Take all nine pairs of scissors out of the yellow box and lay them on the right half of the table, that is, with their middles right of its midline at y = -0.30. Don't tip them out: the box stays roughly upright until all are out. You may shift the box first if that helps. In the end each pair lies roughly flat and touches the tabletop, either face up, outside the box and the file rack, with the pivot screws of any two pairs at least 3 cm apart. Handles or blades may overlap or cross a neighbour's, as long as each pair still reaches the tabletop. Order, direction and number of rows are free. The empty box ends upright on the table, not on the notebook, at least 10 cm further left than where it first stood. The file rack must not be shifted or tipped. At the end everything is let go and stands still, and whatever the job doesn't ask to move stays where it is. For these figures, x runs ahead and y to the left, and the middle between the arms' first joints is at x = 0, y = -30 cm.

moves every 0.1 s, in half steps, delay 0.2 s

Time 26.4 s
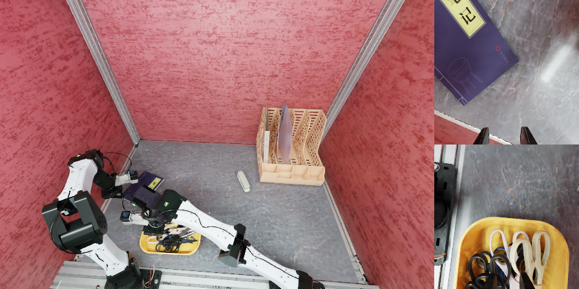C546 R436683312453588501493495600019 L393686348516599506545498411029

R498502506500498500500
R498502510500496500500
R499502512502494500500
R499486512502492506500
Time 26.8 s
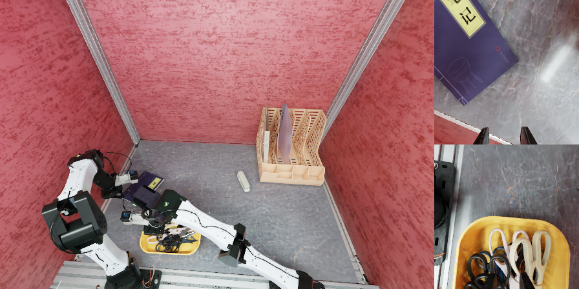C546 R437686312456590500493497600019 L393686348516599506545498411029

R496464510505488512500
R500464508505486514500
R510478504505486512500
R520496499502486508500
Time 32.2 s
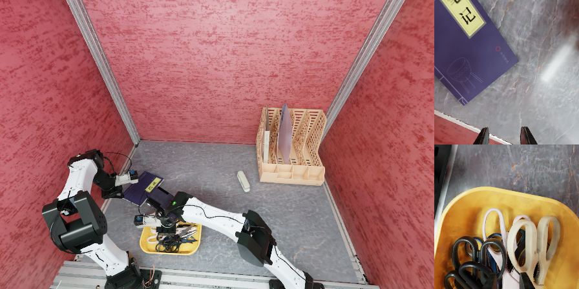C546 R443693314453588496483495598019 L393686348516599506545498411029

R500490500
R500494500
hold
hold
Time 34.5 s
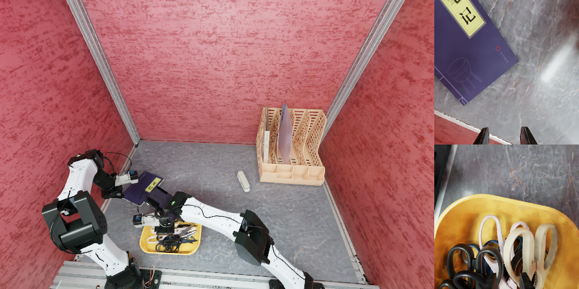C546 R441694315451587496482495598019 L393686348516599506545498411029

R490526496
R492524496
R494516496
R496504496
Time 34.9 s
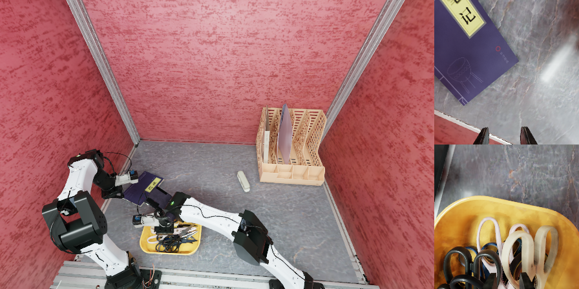C546 R440696315452588495482495598019 L393686348516599506545498411029

R498496498
R500494500
R500496502
R500496502
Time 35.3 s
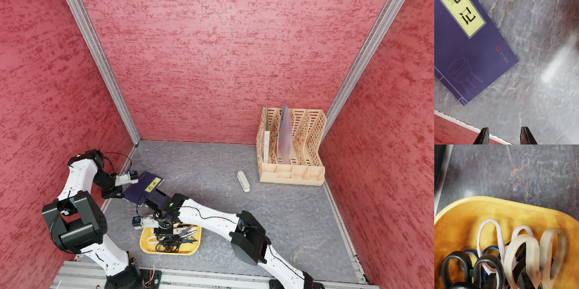C546 R439697314452588495482496598019 L393686348516599506545498411029

R500496502
R500496502
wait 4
R502502500
R500508500
R498512500
R496518498
R496522498
R496528496
R494534496
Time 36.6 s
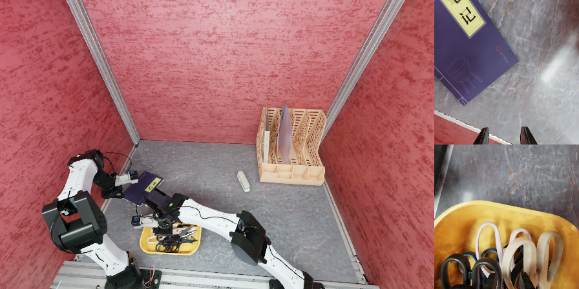C546 R439697315451587496482495598019 L393686348516599506545498411029

R494538494
R496540494
R496534494
R496526496
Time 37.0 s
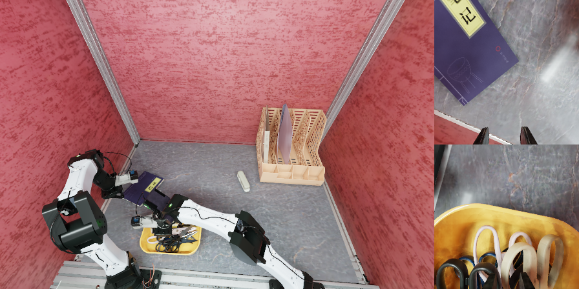C546 R438699314451587495482495598019 L393686348516599506545498411029

R498522498
R500522498
R500522498
R500520498
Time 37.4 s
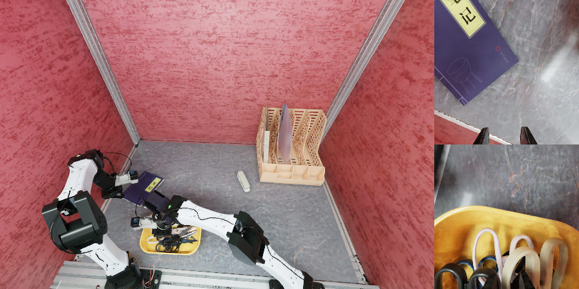C546 R437700314451587495482495598019 L393686348516599506545498411029

R500518498
R502516498
R502510498
R502506500
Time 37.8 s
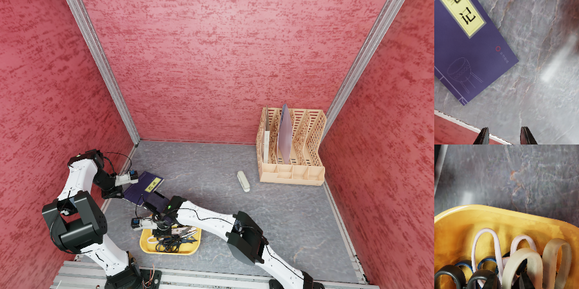C546 R437702314452587495482496598019 L393686348516599506545498411029

R502506500
R504506500
R504506500
R504506500
R504506500
R504504500
R504504498
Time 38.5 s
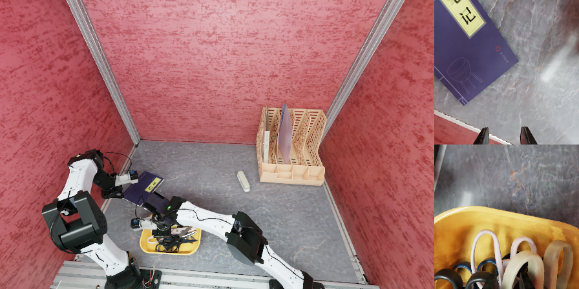C546 R437702314451587495482495598019 L393686348516599506545498411029

R504504498
R504504498
R504504498
R504504498
R504502498
R504502498
R504502498
R504502498
R504502498
R504502498500498498481
R504504498500498498481
R500500500500500500493
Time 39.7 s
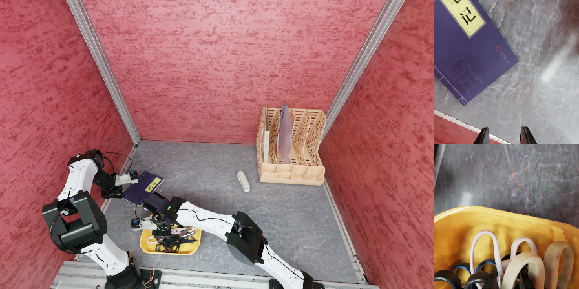C546 R437703314452588496482495598008 L393686348516599506545498411029

R496498500500498502492
R496498500500498502492
hold
R494478500
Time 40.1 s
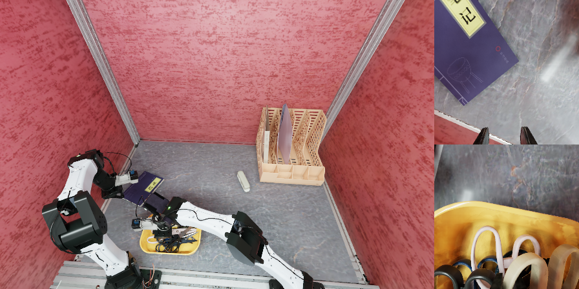C546 R438703314453588496483496598008 L393686348516599506545498411029

R490458500
R490420490
R489386482
R501368468
R514370459
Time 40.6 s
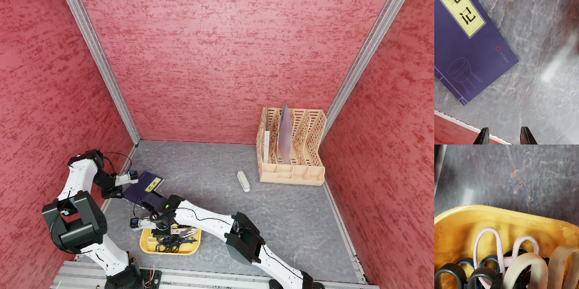C546 R436697313454589495482496598008 L393686348516599506545498411029

R523418469
R519442485
R510456502502506502492
R502458510504506506492
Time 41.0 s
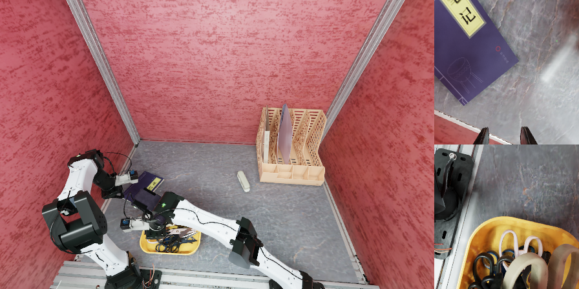C546 R438686307456589492480498598008 L393686348516599506545498411029

R497456512506506510492
R495468512504504508492
R496472510504504508492
R494472508504502508492
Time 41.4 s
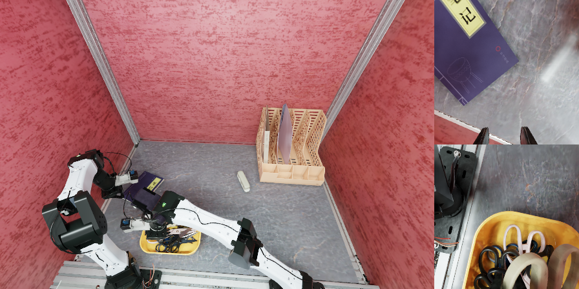C546 R438684307456589493481498598008 L393686348516599506545498411029

R496480506504502506492
R496480504502500506492
R496480504502500506492
R496480502502500506492
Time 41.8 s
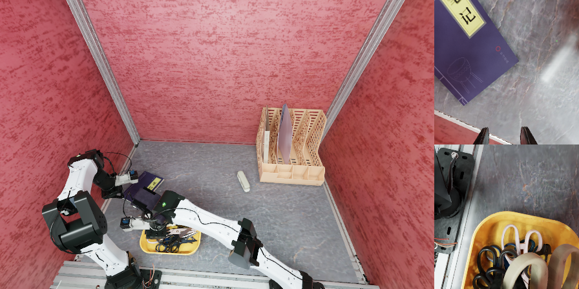C546 R438683308455589495482497598008 L393686348516599506545498411029

R496480500502500506492
R496482500
R498486500
R500494500
R502504500
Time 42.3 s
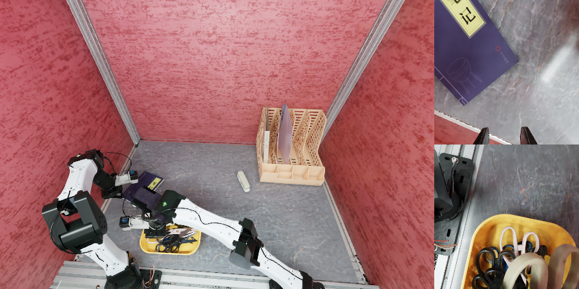C546 R437680308452588496482495598008 L393686348516599506545498411029

R502508500
R502510500
R502508500
R502508500
R502506500
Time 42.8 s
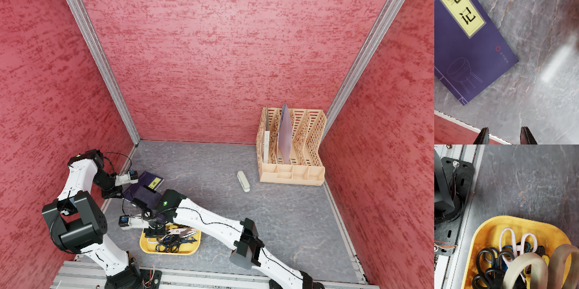C546 R437680308452588496482495598008 L393686348516599506545498411029

R502506500
hold
R498496500
R498494500
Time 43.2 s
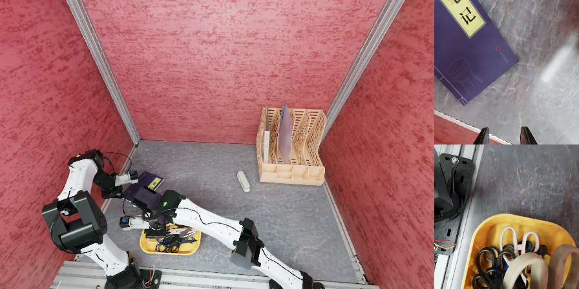C546 R438681308453588495482496598008 L393686348516599506545498411029

R498494500
R528486495504502498492
R556478488508504494492
R599472478511508487492
R615462475518512491492
R625484470522512489492
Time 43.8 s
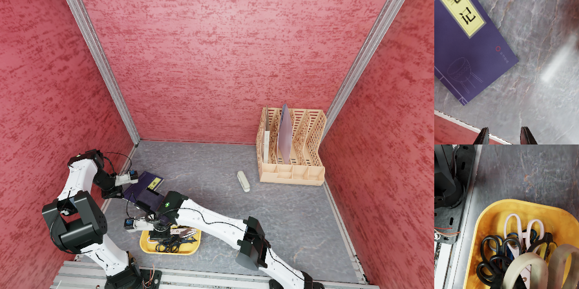C546 R450679305460591499485495599008 L393686348516599506545498411029

R625512470523512487492
R621546475521514483492
R621570479521514481493
R621578481521516481492
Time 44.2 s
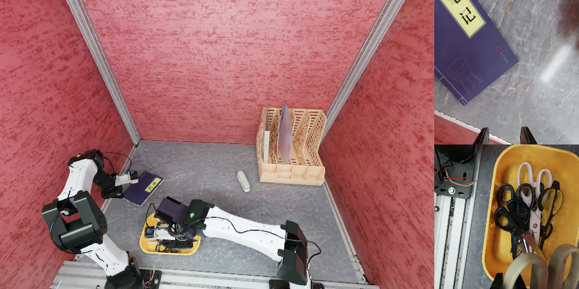C546 R470678299465593508488487598008 L393686348516599506545498411029

R621574481523516481492
R619568481523516483492
R621566481523516483492
R608574487521514483492
